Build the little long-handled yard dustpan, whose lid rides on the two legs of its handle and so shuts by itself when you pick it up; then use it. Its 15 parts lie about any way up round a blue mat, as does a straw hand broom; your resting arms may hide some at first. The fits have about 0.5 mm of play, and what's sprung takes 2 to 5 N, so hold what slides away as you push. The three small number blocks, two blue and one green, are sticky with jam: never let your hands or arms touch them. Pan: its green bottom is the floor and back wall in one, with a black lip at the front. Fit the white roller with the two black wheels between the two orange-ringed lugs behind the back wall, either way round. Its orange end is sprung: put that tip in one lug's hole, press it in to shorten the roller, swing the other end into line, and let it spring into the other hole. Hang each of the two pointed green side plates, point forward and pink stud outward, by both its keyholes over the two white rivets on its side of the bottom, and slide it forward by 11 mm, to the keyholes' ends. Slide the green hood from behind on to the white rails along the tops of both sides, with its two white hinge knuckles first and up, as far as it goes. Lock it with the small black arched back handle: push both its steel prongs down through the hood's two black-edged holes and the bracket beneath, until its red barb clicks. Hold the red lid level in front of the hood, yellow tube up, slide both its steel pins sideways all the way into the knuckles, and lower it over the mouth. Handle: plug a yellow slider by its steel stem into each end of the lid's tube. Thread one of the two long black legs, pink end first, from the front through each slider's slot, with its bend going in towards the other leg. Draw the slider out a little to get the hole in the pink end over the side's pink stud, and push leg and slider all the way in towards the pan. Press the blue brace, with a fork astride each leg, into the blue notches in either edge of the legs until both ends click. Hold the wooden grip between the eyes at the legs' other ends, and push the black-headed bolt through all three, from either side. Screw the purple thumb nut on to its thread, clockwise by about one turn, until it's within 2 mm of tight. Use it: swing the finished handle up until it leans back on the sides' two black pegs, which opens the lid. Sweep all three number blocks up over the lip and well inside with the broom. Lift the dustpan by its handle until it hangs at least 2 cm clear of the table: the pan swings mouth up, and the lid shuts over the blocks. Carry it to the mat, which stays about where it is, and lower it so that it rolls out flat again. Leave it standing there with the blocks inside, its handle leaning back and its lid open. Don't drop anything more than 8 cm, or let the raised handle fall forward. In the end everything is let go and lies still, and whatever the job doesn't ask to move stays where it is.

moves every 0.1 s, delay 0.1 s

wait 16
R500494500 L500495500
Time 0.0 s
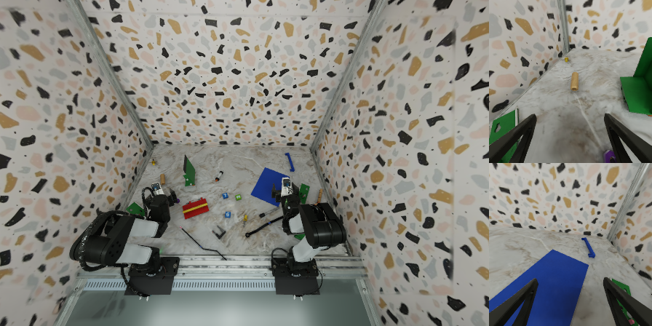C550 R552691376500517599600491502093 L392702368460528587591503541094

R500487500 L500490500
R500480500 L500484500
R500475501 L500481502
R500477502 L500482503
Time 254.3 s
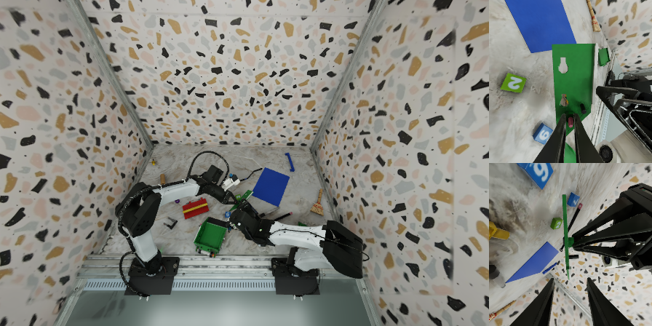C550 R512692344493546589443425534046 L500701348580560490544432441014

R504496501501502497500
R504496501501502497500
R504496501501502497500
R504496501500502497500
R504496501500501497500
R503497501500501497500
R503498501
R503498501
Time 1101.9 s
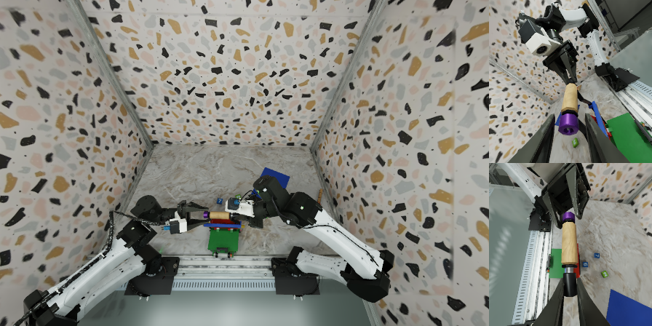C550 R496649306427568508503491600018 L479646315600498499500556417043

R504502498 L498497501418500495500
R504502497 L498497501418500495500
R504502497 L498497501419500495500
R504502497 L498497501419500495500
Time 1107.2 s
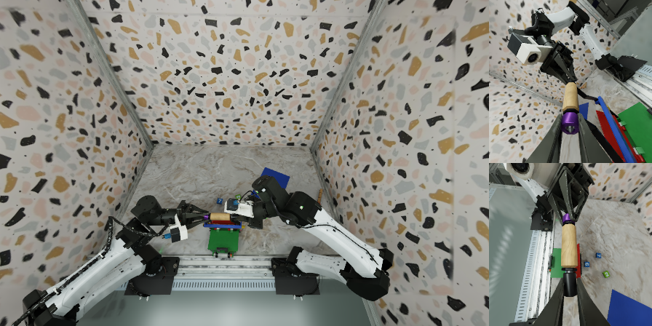C550 R496649305428569507502493600018 L479645313600501498498584446023

R502500501 L501499498574501502490
R503500501 L501499499554500501490
R503501501 L501498499534500500490
R503501501 L500498499517500500490
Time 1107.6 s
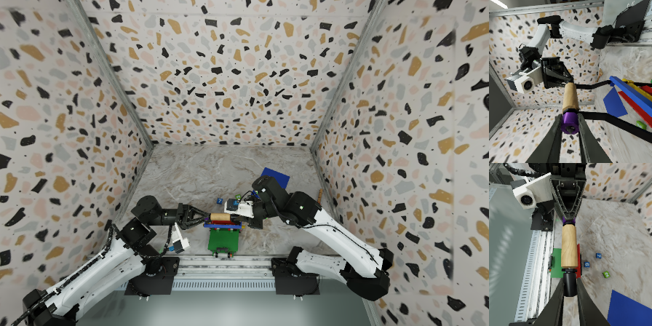C550 R496649305428569506502492600018 L479644311600504498496600505023

R503501501 L500498499509500499490
R503501501 L500498498504500499490
R503501501 L500498499
R503500501 L500498498
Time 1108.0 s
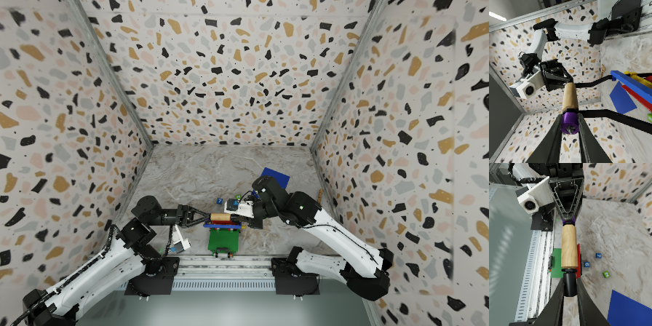C550 R496649305428569506502493600018 L479644311600504498496599516023

R502500501 L500498498
R502500501 L500498498
R502500501 L500498498
R502500501 L500498498
R502500501
R502500501
R502500501 L500500500500500500522
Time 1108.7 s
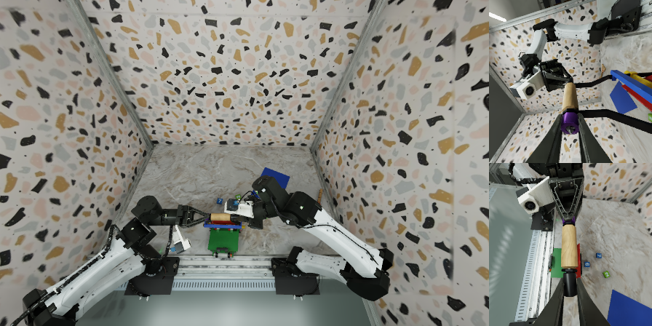C550 R496649305428569506502493600018 L480644311600504498496599517023

R502500502 L500500500500500500522
R501500502 L500500500500500500519
R496502502 L501504501
R493502502 L502506502497501502500
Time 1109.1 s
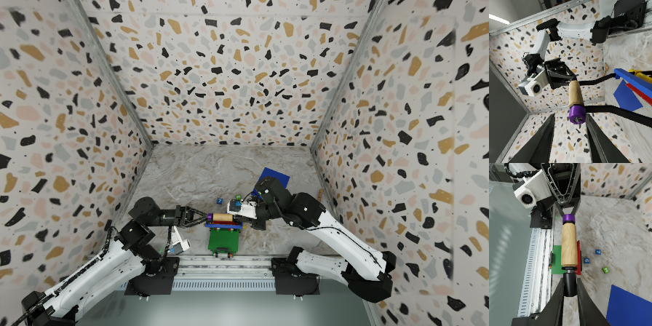C550 R499649304430571508504492600018 L479642310600502499498598520043

R493502503 L502506501497501502500
R493502503 L502506501497501502500
R493502502 L502506502497500502500
R493502502 L502506502497500502500
R493502502 L502506502497500502500
R493502503 L501506502497500502500
R493502503 L501506503497500502500
R493502502 L501506502497500502500
R493502502 L502506502497501502500
R493502502 L502506501497501502500
R493502502 L499506501497501502500
R493502502 L497506502497500502500
R493502502 L497506502474500501500
R494501501 L499506500451501500500
R496501500 L500506499431502499500
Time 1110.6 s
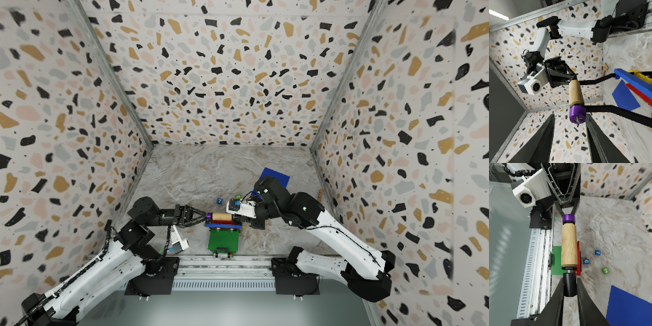C550 R498649305430570508504492600018 L478642311600502500498599517043

R496501500 L501506498421502498500
R497501500 L501506499417502498500
R497501500 L501506500415501498500
R496501500 L501506500414501498500
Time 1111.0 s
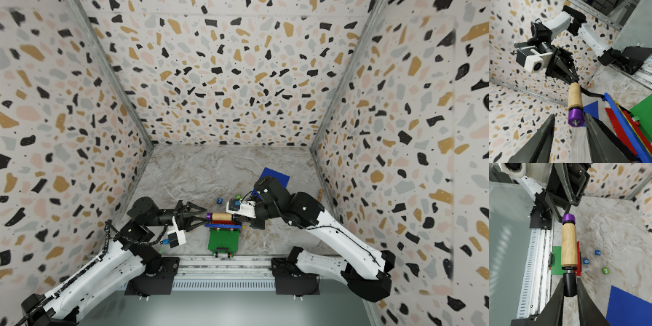C550 R498649305429570508504492600018 L478642312600499499501589455043

R496501500 L501506500414501498500
R496501500 L501506500414501498500
R497501500 L501506500415501498500
R497501500 L501506500415501498500
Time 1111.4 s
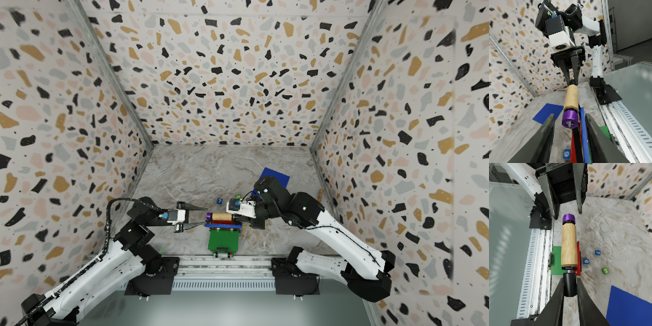C550 R498649305429570508504492600018 L478645313600495501502521402043

R497501500 L501506500415501498500
R496501499 L501506500415501498500
R496501499 L501506501415501498500
R497501499 L501507501415501498500
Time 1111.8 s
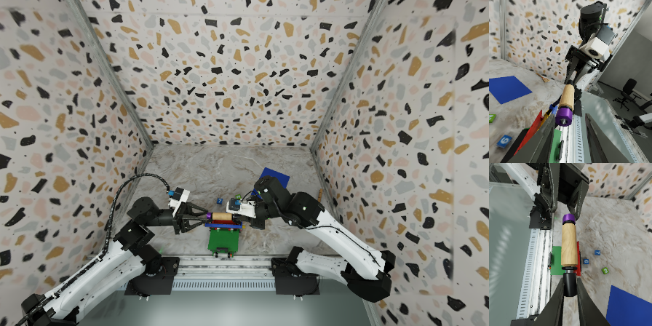C550 R498649305429570509504492600018 L478647312600494505501446416043

R497500499 L501507500415502498500
R497500500 L501507500438502499500
R496501501 L501507500460502501500
R497500501 L502507499479502502500
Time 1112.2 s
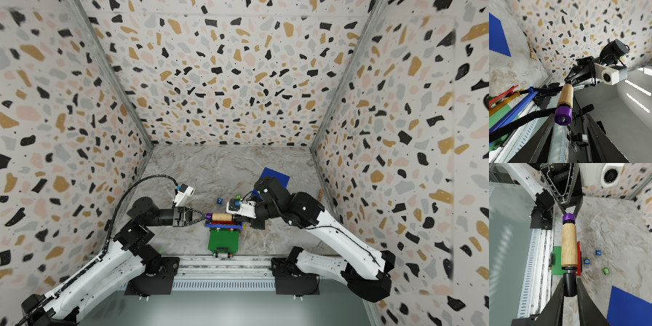C550 R498649304429570508504493600018 L478648311600496508498405470043

R497500501 L502507499488502502500
R497500501 L502506499493502502500
R497500501 L501506500495502502500
R497500501 L501506500496502502500
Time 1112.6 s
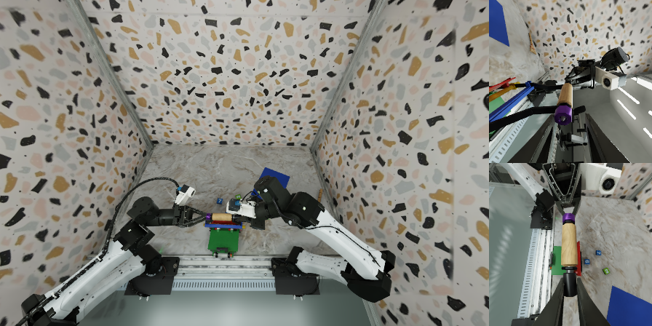C550 R498649304429570508504493600018 L478648310600496508498402481043

R497500501 L502506500497502502500
R497500501 L502506500497502502500
R497500501 L502506500497502502500
R498500500 L502506500497502502500
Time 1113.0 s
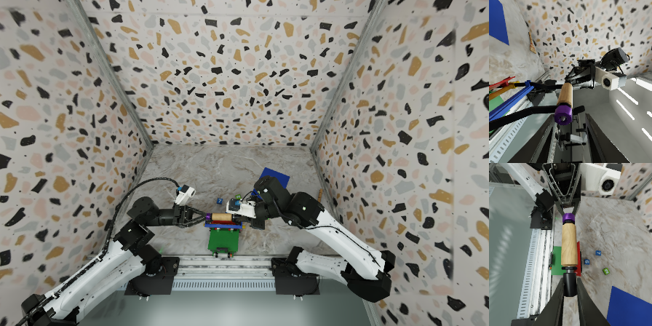C550 R498649305429570508504493600018 L478648310600497508498402482043

L502506500498502502500
L502506500498502502500
L502506500498502502500
L502506500498501502500
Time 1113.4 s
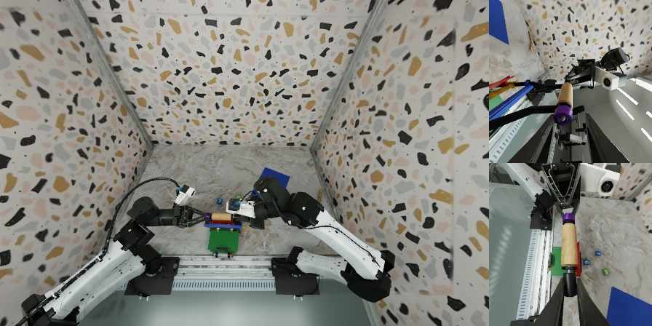C550 R497649305429570508504493600018 L478648310600497508498402483043

L502506500498501502500
L502506501498501502500
L501506501498501502500
L501506501498501502500
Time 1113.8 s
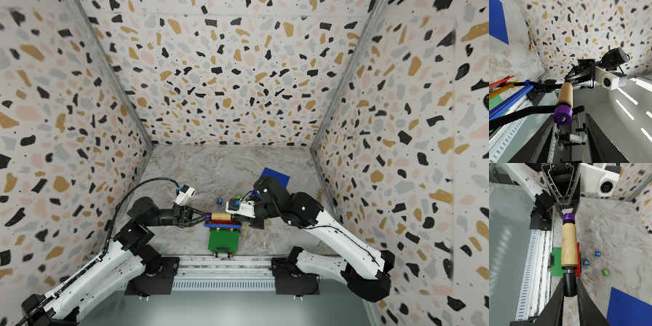C550 R497649305429570508504492600018 L478648310600497508498402483043

L501506501498501502500
L502506500498501502500
L502506500498501502500
L502506500498501502500
L501506501498501502500
L501506501498501502500
L501506501498501502500
L502506500498501502500
L502506500498501502500
L501506501498501502500
L501506501498501502500
L501506501498501502460
L502506500498501502460
L501500500501502500478
L501497499503501500479
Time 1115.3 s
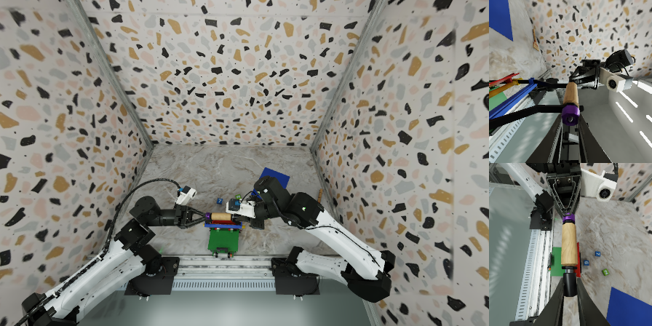C550 R497649305429570508504492600018 L478651310600500508501401487022

L501497499503501500479
L501497499
L500497500
L500497500
L500497500
L501497499
L501497499503501500490
L501497499
L500497500
L500497500
L500497500
L501499499523501500490
L501500500544501500490
L501500500560502501490
L501499500569501501490
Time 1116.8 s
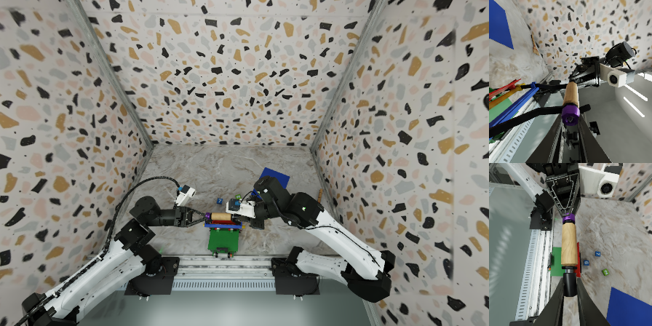C550 R497649305429569508504492600018 L478651310600499508501403475022

L501499500573502502490
L501499500576502502490
L501499501577502502490
L501498500577502502490
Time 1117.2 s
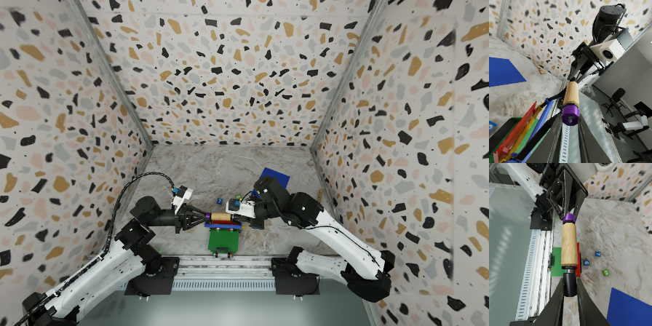C550 R497649305428569508503492600018 L478650313600497505502442419022

L501498500578502502490
L501498501578502502490
L501498501579502502490
L501498501578502502490
